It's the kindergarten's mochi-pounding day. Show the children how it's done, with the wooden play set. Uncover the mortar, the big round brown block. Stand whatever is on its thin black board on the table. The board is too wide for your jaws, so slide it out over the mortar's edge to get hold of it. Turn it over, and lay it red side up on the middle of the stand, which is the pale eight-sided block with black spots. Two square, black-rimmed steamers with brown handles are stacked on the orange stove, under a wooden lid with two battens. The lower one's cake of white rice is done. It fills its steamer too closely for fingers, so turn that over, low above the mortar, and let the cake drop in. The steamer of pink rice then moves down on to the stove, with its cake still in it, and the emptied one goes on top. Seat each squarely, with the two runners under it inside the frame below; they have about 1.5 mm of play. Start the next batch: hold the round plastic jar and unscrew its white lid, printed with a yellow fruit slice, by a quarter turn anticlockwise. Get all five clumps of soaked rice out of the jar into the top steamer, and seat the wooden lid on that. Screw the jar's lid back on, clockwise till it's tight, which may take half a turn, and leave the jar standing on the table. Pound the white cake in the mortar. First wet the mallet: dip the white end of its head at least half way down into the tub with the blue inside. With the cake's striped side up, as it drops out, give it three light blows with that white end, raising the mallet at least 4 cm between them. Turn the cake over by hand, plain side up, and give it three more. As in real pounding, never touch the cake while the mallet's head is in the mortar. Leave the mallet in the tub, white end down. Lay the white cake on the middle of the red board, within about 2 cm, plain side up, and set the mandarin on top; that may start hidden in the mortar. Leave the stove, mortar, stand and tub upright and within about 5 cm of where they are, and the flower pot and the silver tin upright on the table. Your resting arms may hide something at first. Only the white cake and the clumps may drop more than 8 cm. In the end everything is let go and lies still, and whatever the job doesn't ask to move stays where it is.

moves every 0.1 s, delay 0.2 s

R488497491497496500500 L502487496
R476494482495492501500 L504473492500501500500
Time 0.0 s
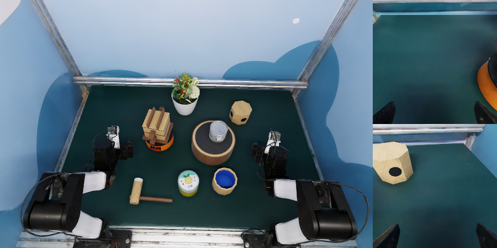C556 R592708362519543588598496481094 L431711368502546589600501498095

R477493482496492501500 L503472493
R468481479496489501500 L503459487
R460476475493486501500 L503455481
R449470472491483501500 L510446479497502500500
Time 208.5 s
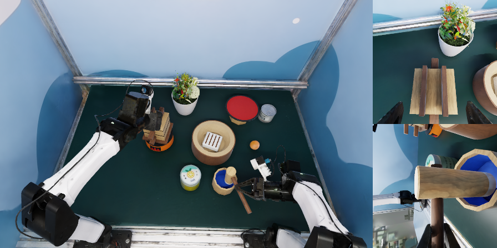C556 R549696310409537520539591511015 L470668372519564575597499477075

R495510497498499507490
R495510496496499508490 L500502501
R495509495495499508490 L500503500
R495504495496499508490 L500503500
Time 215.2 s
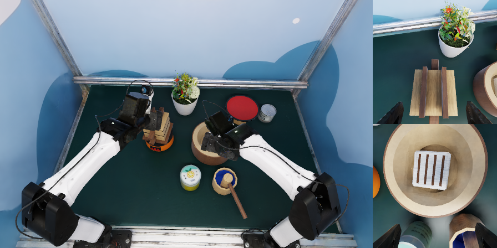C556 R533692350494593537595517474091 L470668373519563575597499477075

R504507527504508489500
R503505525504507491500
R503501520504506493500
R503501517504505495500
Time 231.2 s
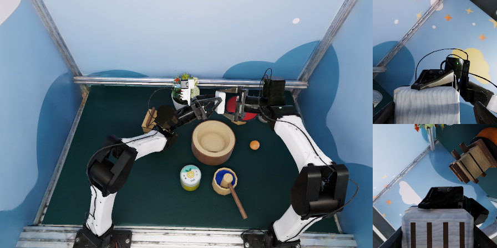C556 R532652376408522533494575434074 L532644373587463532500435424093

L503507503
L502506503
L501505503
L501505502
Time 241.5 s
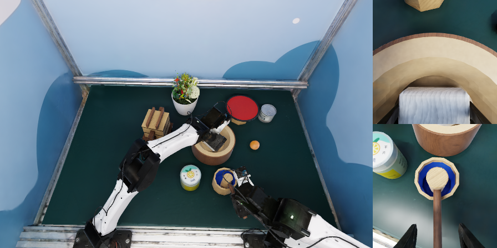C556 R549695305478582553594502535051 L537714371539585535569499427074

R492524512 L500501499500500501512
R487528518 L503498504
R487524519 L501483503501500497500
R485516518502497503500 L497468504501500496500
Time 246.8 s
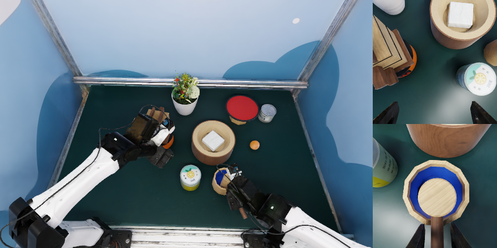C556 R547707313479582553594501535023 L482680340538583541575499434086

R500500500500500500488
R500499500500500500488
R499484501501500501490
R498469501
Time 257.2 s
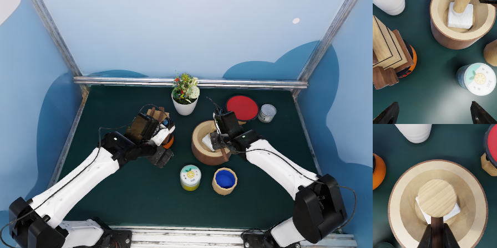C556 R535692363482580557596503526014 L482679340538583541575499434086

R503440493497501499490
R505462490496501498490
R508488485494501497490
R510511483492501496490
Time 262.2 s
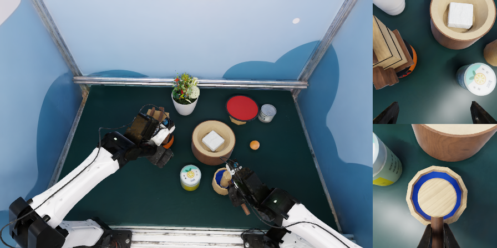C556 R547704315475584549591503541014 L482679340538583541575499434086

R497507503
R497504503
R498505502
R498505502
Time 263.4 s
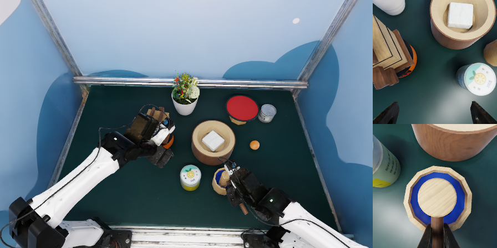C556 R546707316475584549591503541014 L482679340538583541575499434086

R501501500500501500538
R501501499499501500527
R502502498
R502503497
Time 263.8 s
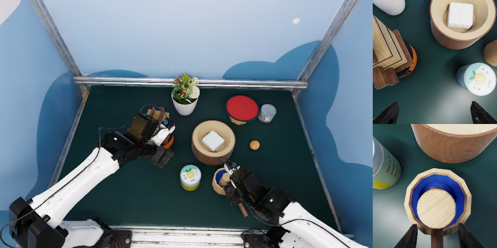C556 R546707316475583550591502541050 L482679340538583541575499434086

R502502497
R503487493499500500500
R505471490500500501500
R504454489500499502500
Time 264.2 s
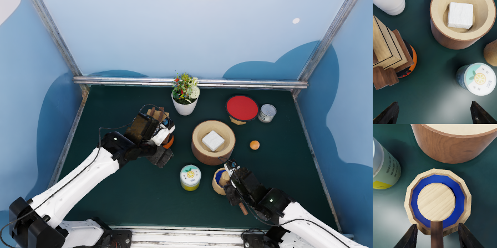C556 R546707316475583550591502541050 L482679340538583541575499434086

R500443490500498504500
R497454504499498502540
R495469515498498500540
R493481521498497500521
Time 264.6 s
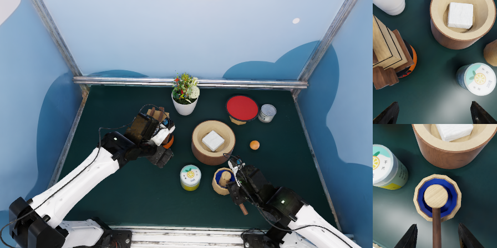C556 R546693315473581552591504541060 L482679340538583541575499434086

R489488528499494500500
R486487534501491501500
R482482542504489503500
R481480535506490505500
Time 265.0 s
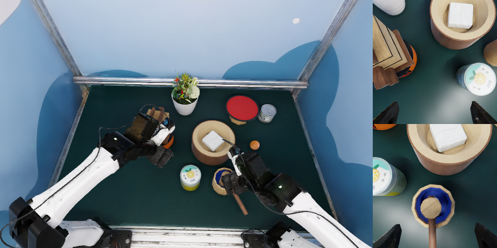C556 R547691322476585548591503540090 L482679340538583541575499434086

R481483536507488505500
R483486539507487505500
R484487548506486504500
R485486539506488504500
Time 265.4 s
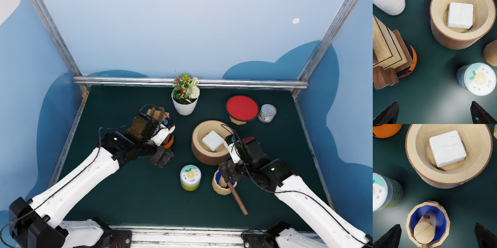C556 R545690332474585547589502545090 L482679340538583541575499434086

R484487538507486504500
R485491539507485504500
R486495546506484503500
R488494537506486503500
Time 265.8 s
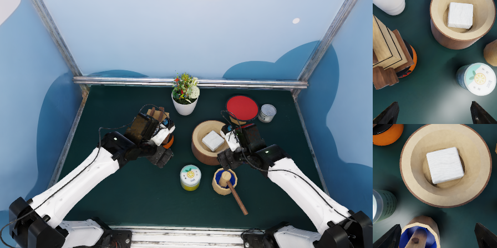C556 R543691344470584545585502553090 L482679340538583541575499434086

R485495533506487504500
R483496529506488504500
R483499531505489504500
R485500528504490503500
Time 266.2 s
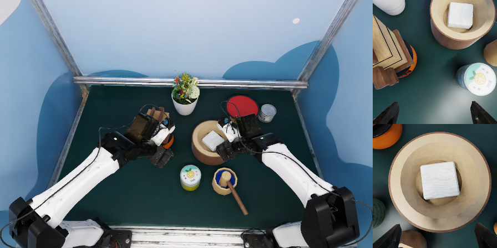C556 R543695355466584542580501560090 L482679340538583541575499434086

R488496521504492503500
R488494517505493504500
R488495513504494504500
R488497512504495504500
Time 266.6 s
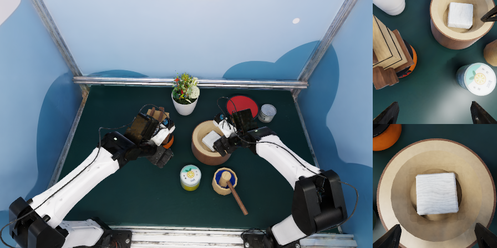C556 R541699361464584540576501565090 L482679340538583541575499434086

R489498512503496503500
R489497512503496503500
R489497511503496503500
R489497511503497503500
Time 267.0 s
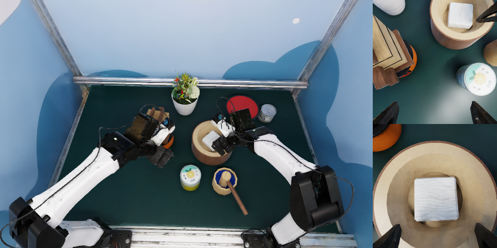C556 R540701363463584540575500567090 L482679340538583541575499434086

R490494510503497503500
R491492509503497503500
R491491508503497503500
R491490507503497503500
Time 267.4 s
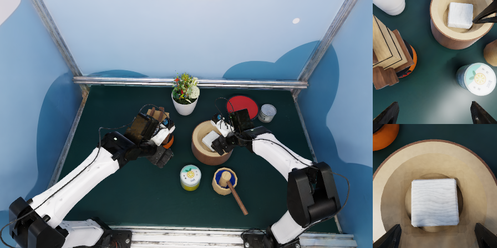C556 R539703364464584540574500567090 L482679340538583541575499434086

R492490507503497503500
R492491507502497503500
R492492505502497503500
R494496502501498503500
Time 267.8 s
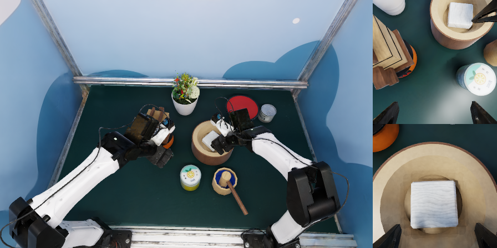C556 R539702365463583541574500567090 L482679340538583541575499434086

R497499499
hold
hold
hold
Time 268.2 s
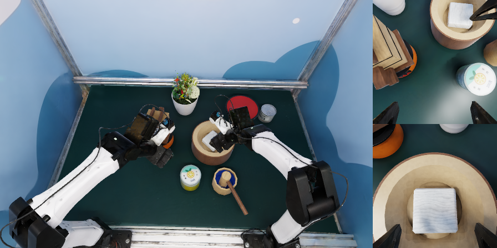C556 R537700366460582542573501569090 L482679340538583541575499434086

hold
hold
hold
hold
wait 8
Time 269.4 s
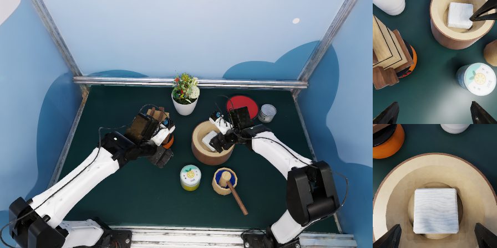C556 R537701366460582541573501569090 L482679340538583541575499434086

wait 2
R495506503501500499500
R490513505501499498500
R487520509
R488525510
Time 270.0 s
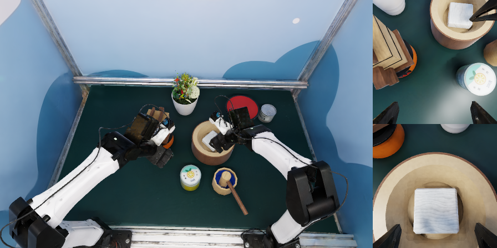C556 R536701366459581542572501569090 L482679340538583541575499434086

R492522511
R494516512
R495510510
R496509509501502500500
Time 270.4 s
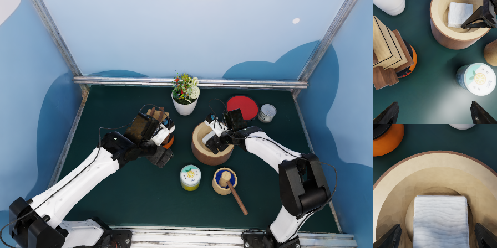C556 R533707368460582540571501570090 L482679340538583541575499434086

R496508509
R496509509
R496510508
R495510508500501500500
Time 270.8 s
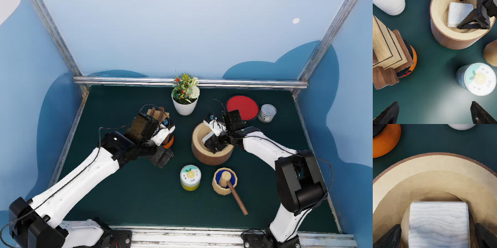C556 R532710370459582541571500570090 L482679340538583541575499434086

R496506508
R496505506
R497504504
R497504503
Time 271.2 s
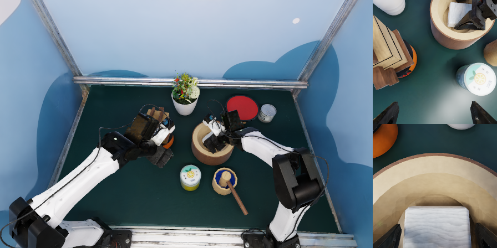C556 R532712372459581542572500570090 L482679340538583541575499434086

R497504503
R497504503
R498503502
R500503501
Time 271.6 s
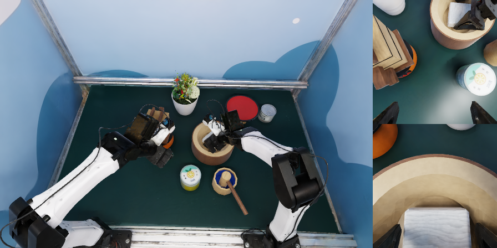C556 R531712372459581542572500570090 L482679340538583541575499434086

R501502500
R501502500
R501502499
R501502499
R501501499
R501501499499501500460
R501501499499501500460
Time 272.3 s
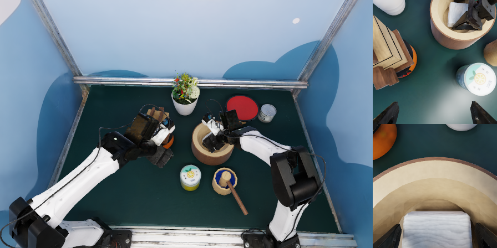C556 R531712373459581542572500569090 L482679340538583541575499434086

R501499499500500500460
R501499499500500500460
R501499499500500500460
R501491498
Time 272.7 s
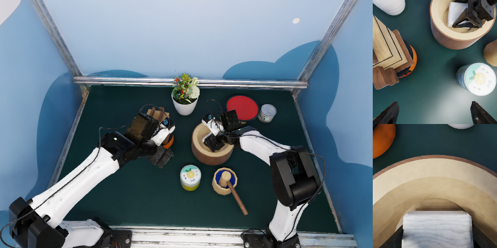C556 R531713373460582541572501569074 L482679340538583541575499434086

R502482496499500500490
R501467497
R500452498
R499447503504499502490
R497446506507499503490
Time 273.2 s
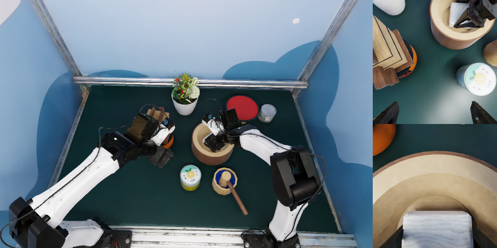C556 R531712371461584538572502569074 L482679340538583541575499434086

R498459504506499503490
R499470503505499502490
R499477502505499502490
R498477503506499503490
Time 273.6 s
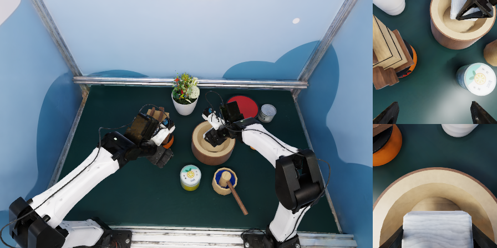C556 R531703372461584538572502569074 L482679340538583541575499434086

R497476505507499503490
R497475506507499503490
R497477505507499503490
R498482505505499503490
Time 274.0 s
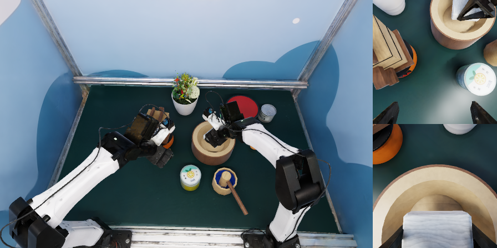C556 R531703371462585537572503569074 L482679340538583541575499434086

R498490504504499502490
R498496504
R497500502
R498500501
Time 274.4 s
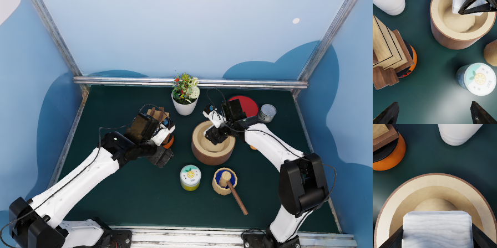C556 R531698372460582541572500569074 L482679340538583541575499434086

hold
hold
hold
R500502499
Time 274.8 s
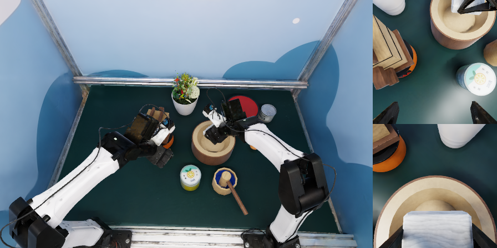C556 R531697373459581542572500570074 L482679340538583541575499434086

R501502499
R501502499
R500502499
R500503499
R501502499
R501502500
R501502499
R500502499
R500502499
R509499508498501501490
R517496516498503502490
R525492526498504502490
R529492532499504501490
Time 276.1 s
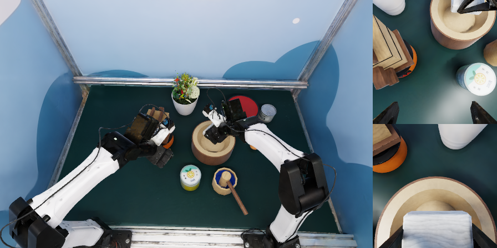C556 R531696373458581542572501570074 L482679340538583541575499434086

R526497530498502501490
R525502527497502501490
R525506527497502501490
R526506527497502501490
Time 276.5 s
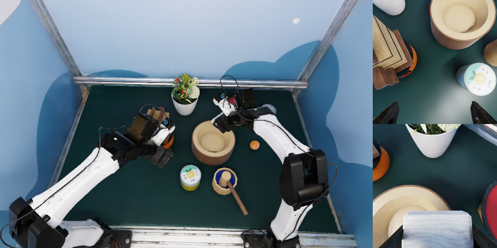C556 R541691384459578547576500565074 L482679340538583541575499434086

R527507529498502501490
R527507530498502501490
R526507529498502501490
R526510529498502502490
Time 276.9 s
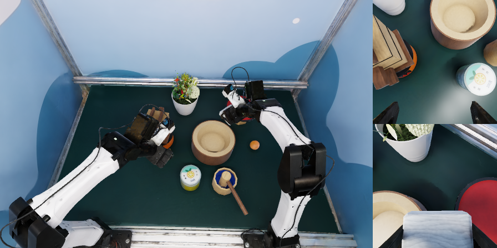C556 R550690394460577550579500562074 L482679340538583541575499434086

R527513529497502502490
R525515527497502502490
R523518526497502501490
R520519522497501501490
